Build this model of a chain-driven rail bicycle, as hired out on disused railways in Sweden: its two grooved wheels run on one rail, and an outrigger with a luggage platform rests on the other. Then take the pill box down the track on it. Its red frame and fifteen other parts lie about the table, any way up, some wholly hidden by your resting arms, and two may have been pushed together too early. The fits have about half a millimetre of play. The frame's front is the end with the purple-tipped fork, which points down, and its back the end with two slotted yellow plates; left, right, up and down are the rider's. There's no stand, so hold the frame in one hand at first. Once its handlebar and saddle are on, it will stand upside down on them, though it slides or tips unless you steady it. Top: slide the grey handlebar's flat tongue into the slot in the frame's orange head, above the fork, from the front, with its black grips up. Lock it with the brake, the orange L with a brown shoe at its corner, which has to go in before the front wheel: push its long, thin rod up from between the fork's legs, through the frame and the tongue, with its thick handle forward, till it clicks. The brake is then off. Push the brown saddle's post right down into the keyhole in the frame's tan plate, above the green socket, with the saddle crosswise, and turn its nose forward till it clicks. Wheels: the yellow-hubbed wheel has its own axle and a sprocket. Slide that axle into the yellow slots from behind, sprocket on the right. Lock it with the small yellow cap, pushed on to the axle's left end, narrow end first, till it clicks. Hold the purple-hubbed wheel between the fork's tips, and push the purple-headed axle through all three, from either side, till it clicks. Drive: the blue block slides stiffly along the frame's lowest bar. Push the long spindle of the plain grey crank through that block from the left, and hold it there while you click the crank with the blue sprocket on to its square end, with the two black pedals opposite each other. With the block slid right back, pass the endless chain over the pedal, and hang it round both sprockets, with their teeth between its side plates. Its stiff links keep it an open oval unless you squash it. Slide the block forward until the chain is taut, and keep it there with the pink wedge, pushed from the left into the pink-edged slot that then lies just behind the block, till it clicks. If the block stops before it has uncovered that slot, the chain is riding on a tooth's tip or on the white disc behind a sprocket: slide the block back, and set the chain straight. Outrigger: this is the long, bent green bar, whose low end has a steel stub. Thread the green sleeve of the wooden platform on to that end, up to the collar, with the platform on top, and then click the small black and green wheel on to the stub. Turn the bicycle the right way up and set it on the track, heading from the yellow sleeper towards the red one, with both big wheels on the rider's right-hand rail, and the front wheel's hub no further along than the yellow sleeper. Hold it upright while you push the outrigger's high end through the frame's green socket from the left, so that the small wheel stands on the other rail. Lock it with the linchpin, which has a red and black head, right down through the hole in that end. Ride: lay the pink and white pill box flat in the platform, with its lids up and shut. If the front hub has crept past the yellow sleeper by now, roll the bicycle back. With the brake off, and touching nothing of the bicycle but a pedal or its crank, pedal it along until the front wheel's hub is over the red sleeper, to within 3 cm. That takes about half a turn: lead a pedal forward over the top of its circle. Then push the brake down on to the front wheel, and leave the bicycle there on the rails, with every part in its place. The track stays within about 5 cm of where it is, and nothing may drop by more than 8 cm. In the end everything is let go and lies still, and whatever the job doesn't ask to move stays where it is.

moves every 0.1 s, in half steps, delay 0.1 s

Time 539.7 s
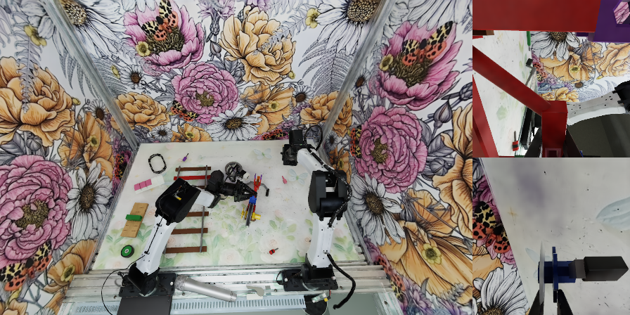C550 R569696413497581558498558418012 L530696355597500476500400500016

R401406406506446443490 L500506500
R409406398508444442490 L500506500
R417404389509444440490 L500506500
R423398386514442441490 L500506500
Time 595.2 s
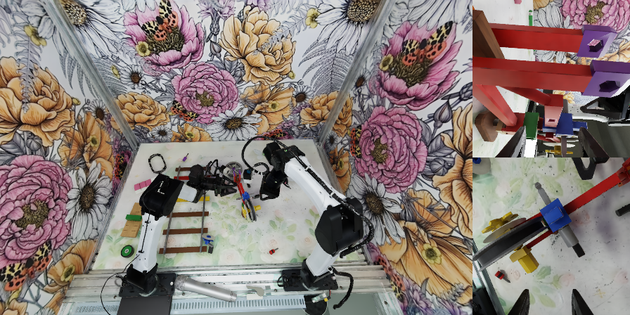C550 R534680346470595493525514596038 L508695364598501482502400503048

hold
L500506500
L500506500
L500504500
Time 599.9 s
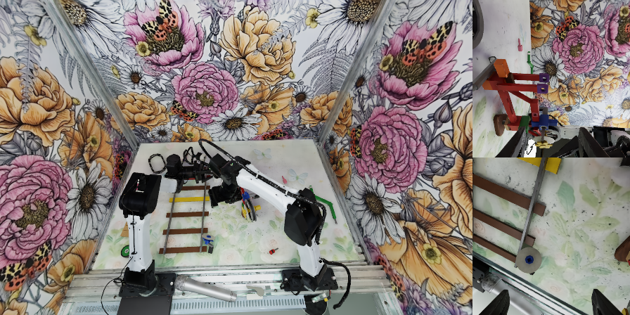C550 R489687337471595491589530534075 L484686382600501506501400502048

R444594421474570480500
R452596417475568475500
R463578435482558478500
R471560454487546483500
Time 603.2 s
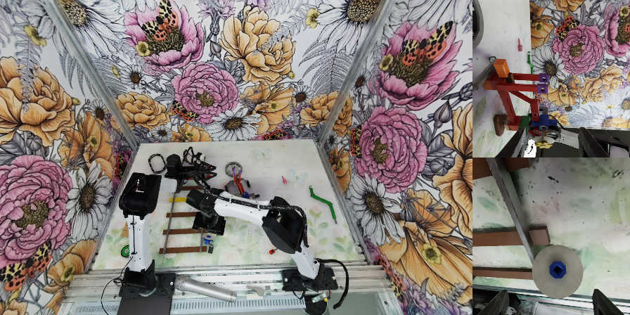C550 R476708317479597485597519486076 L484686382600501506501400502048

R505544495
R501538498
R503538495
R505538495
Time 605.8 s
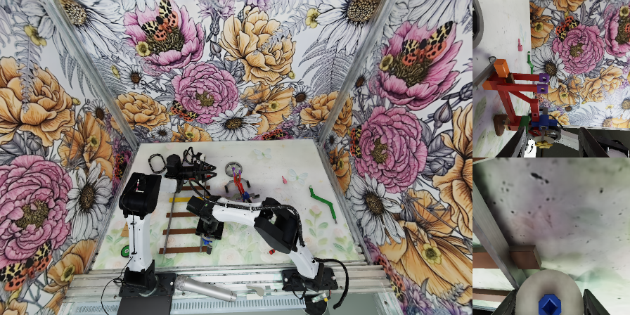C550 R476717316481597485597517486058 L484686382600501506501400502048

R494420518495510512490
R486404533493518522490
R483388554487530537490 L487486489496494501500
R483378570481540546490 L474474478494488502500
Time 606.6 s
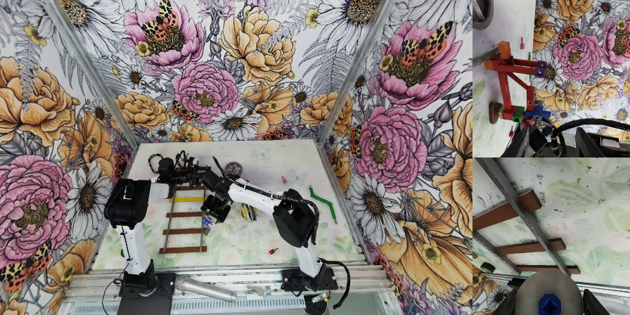C550 R478698331455587481583533455058 L476680373598505517503400509042

R508346572476532568490 L459434382504472515494
R516344568480528567490 L475474378502476516500
R513360548486520557490 L493498386509482518500
R509378533492512550490 L508506395517488518500
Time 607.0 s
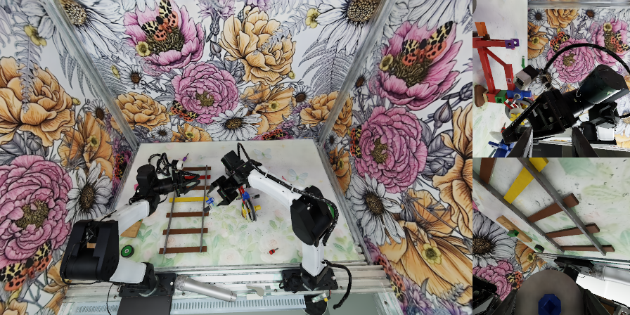C550 R483681345430570485560546434058 L470664355595509531509400501036

R499410511497502536490 L510510421517492516500
R494434500501498527490 L513514439514496513500
R490448494503496520490 L504516468506496509500
R493452496505496517490 L501518481502496506500
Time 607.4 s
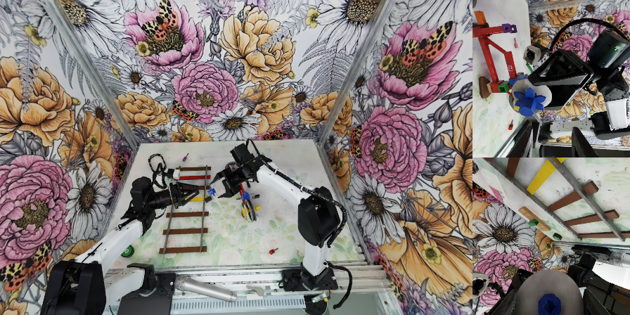C550 R484674349422561487550549428058 L471663343593512536516402492036

R493452498506496517490 L501514487
R493452498508496516490 L501510487
R493456498508496514490 L501506487
R495468497507498511490 L502506485
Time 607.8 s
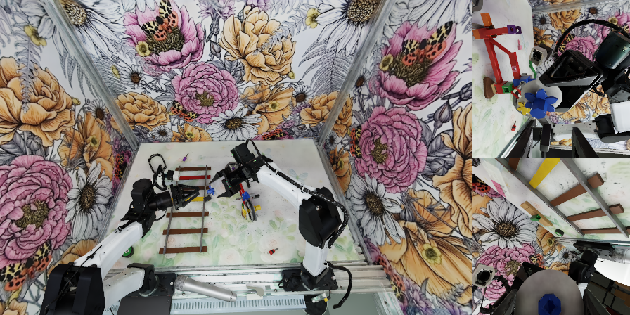C550 R483671349419557486549551429058 L471664343592513538517402492036

R498486501503498505490 L503504487
L502504491
R501506502
R501508502
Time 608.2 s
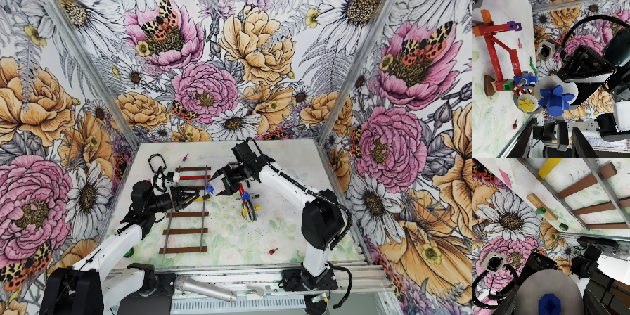C550 R483667348417554487547555431058 L472665341592513537518402492036

R501508502
R501508502
R501508502
R501508502
R501506502
R500506500
R500506500
R501506502
R501506502
R500506500
R499506502
R499504502
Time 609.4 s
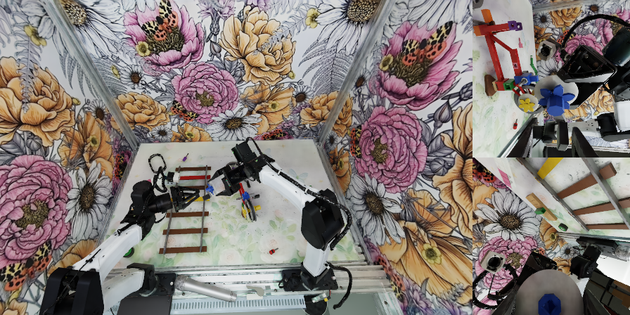C550 R483668348417554486548555431058 L472665341592514537518402492036

hold
hold
hold
hold
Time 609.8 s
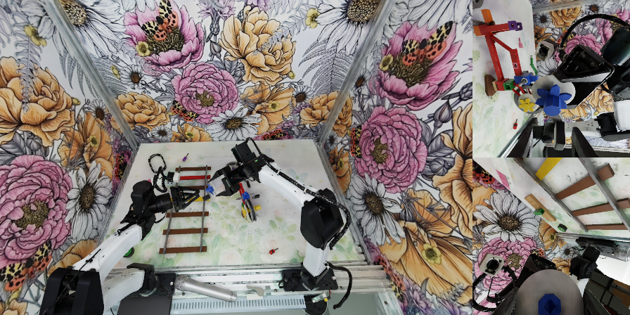C550 R483669348418555486548554431058 L472665341592514537518402492036

L512500505503504497500
R501496502 L523500510505506497500
R501496502 L533500514505506495500
R500496500 L533498514505504495500
L527492516507500496500
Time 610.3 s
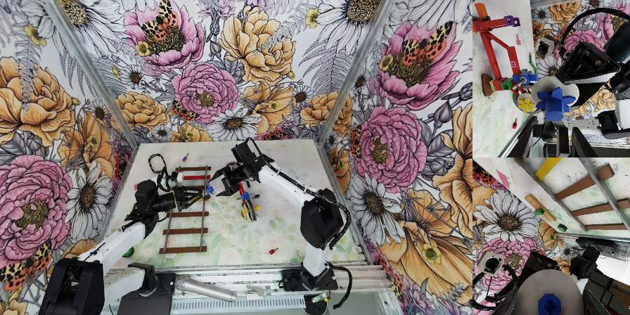C550 R483669348418555486548554431058 L475666341593512534517402491036

L521490517507498496500
R501496502 L519492518505498497500
R501496502 L512492515
L512492515
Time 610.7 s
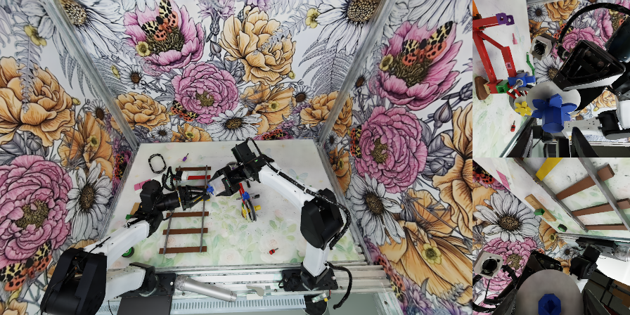C550 R483669348418555486548554431058 L478667342594511533515402489036

L514490515
L517490516
L512490515
L506486515
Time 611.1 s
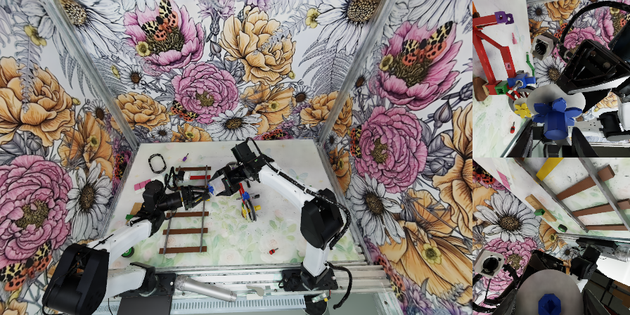C550 R483668348418555486548554431058 L480667343594511533515402489036

L505486513504496499494
L504484514504496499494
R498496499 L505486511
R498496499 L505486511
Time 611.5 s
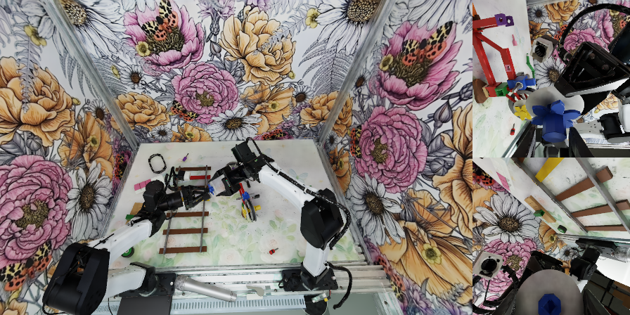C550 R483669348418556486548554431058 L481667343593511534515402488030

R498496499 L503486510
R498496501 L502490508
R498496501 L500496506500500500470
R499496498 L501500502500500500470
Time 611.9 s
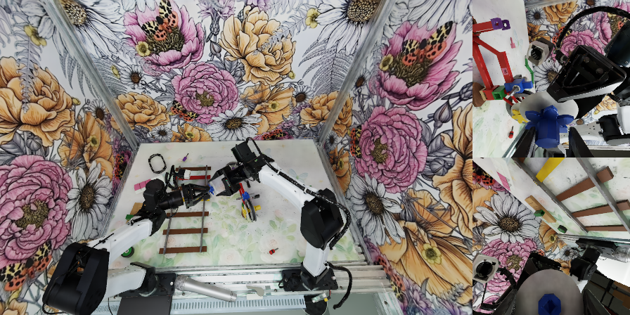C550 R483668349418555487548554431058 L481666344593510535515402488025

L500494500502502499481
L499494498502502499481
L499494498504502499481
L499496498
L499496498
L501496498
L501496498
L501496498
L501496498
L501496498
L501496498
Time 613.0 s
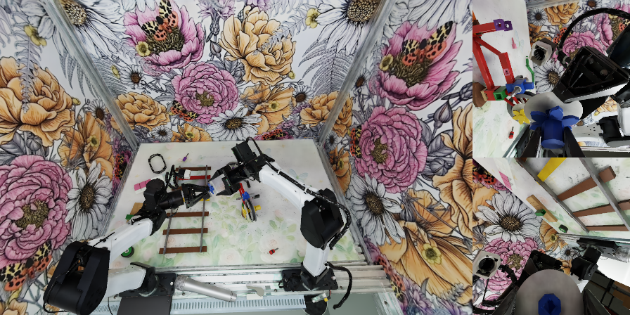C550 R483668349417555487547555431058 L481666345593511535515402488020

L501496498
hold
hold
hold
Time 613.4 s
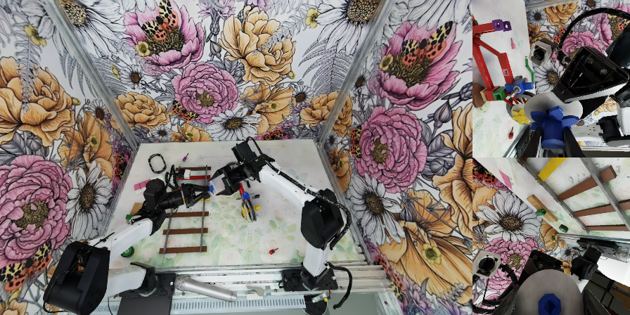C550 R483668349417555487547555431058 L481666345593510535515402488020

R502504499
R500504500
R499504498
R499504498
R500504500
R502504499
R500504500
R500504500
R499504498
R500504500
R500504500
R502504499
R500504500
R504502499498500499532
R506502498498502499532
R506502498500500500527
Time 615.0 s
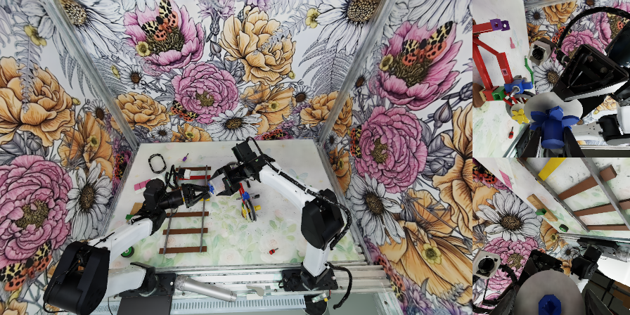C550 R483668349417555487547555431075 L481665344594509534515402486020

L498506507494494500490
R498496501 L496508509492494500490
R493494504 L496510509492492500490
R493494504 L496510509492492500490
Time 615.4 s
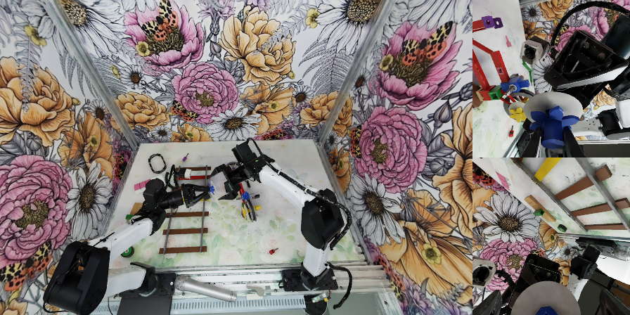C550 R483669348418555486548553430089 L482664344594508532514402483020

R495492505 L496508507492494500490
R504488507 L497508505494496500490
R513482509 L498508501494498502490
R532470510 L498508501
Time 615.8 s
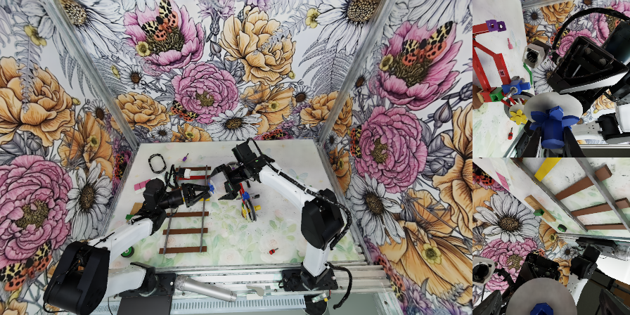C550 R484669348418555486548553430089 L481665345593509534514402486020

R549456512 L498508499
R569436517509498502494 L499504498
R580420514511496503494
R601428513507498504476 L510518497502506499490
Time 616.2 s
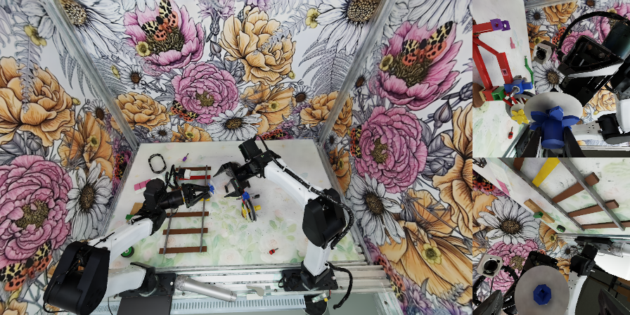C550 R491667351418556486547550427085 L481666345593510535515402488020

R616448509501500504479 L520536499504512499490
R629498504488508503475 L543574497508524498490
R629534502481512505485 L560602491512534497490
R626564490475516508477 L564608483517538494490
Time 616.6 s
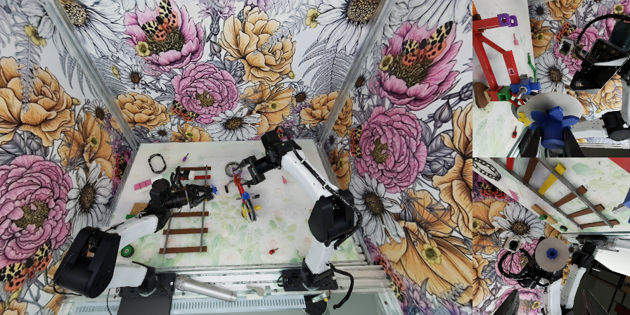C550 R510663357417555490541548422053 L485674346595511529515402490020

R620578485474518511484 L563592480523538492490
R591584483480514511489 L547550482530532488490
R564586485491510513500 L536516489532526488490
R529572491501502510500 L521486493530518488490
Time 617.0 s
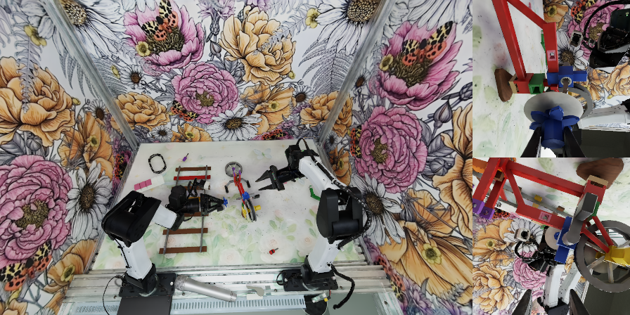C550 R530678356415552493528534410032 L494694345598511514513401490020

R507562496506498509500 L511480493525512492490
R497534505510496506500 L505486488517510495490
R498518507507496504500 L504494491512508497490
R497506505505496505500 L504496491508506498490
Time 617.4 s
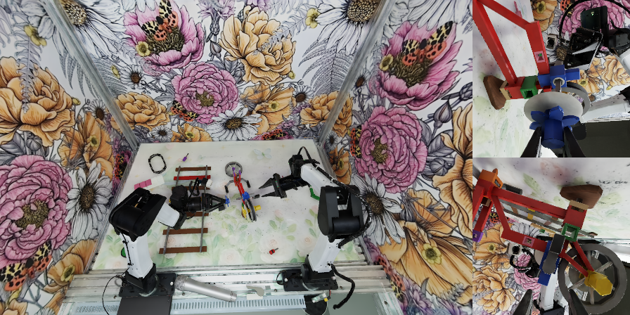C550 R533687354414550494526534410032 L495692345599507511509402481020

R499504502503496503500 L502498493506506498490
R498504501 L502500493504504499490
R498504501 L501502496
L501504498
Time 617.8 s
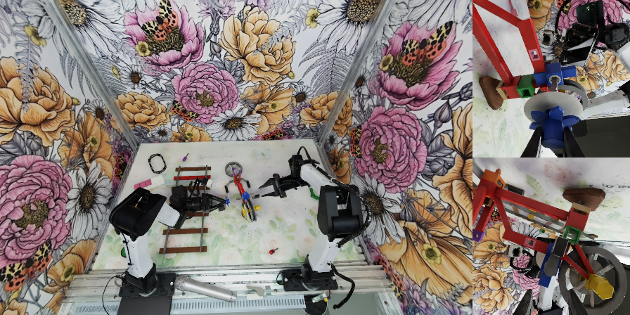C550 R533687355413549494527536411032 L496691344599506509507403478020

hold
R498496501
R498496501
R500496500
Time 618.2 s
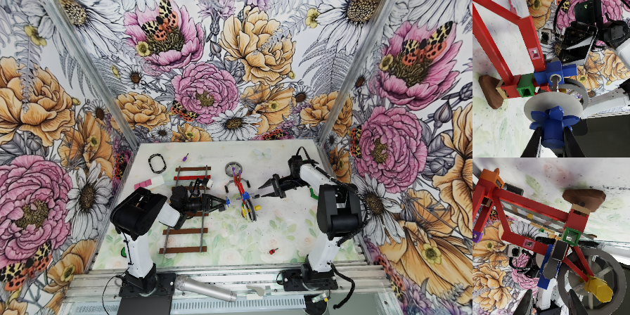C550 R533688355413549493527536411032 L496692344599506508507403477020

hold
hold
hold
hold
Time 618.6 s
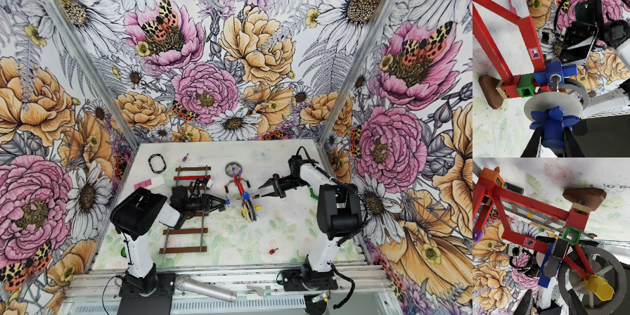C550 R533687355413549493527536411032 L496692344599506508507403477020

R496502501491502498500
R492502502485502498500
R488506501471502493500
R481510497458502490500
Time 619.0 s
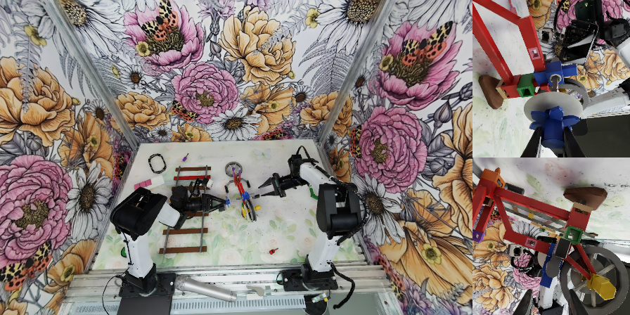C550 R533687356413549492527534410032 L496692344599506508507403477020

R475512490449500486500
R476516486446502483500
R478518481455502485500
R484520477467502486500
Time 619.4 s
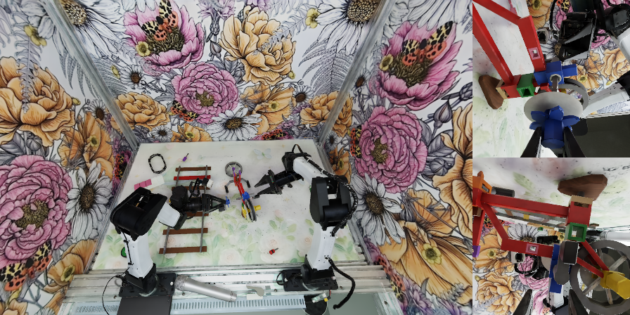C550 R528688357414548483528516405032 L496692344600506508507403477020

R486520479476502488500
R487520483482500488500
R492520486485500489500
R493524487489500490500
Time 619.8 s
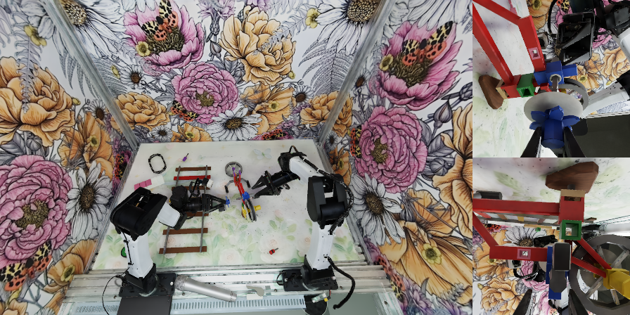C550 R525688355415548478528506404032 L496692344600506508507403477020

R491524490491500490500
R489524488494500491500
R491524488494500491500
R497524488494500491500
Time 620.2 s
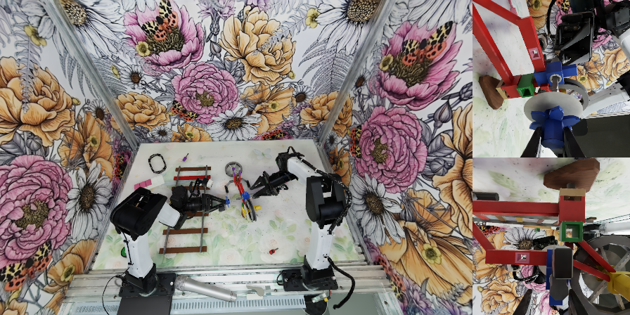C550 R524689355415548477528505404032 L496692344599506509507403477020

R501520489494502491493
R501518489494502491493
R503518489496500491500
R502516491498500492500
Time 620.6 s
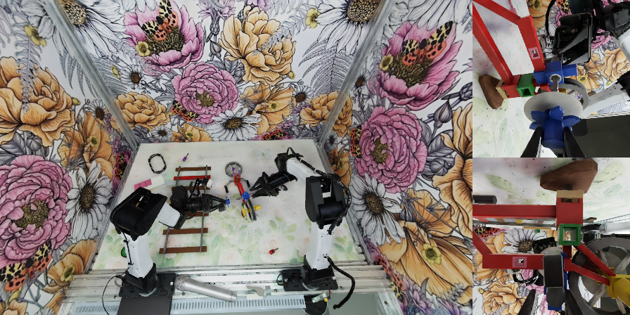C550 R523690355415548477528503404025 L496692344599506509507403477020

R502514493498500492500
R502508493
R503502497499500496474
R501498498501500498474
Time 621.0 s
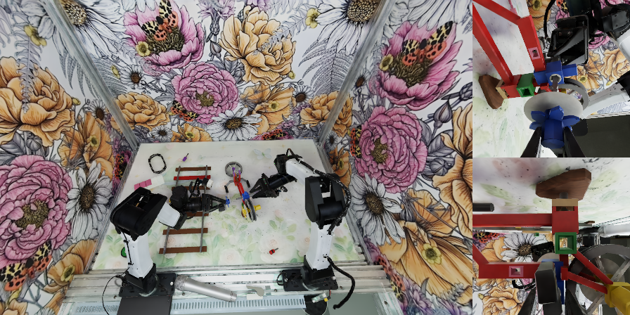C550 R523692354417550476528500404020 L496692344599506509507403477020

R502496499502500499486
R502496499502500499486
R502496499502500499486
hold
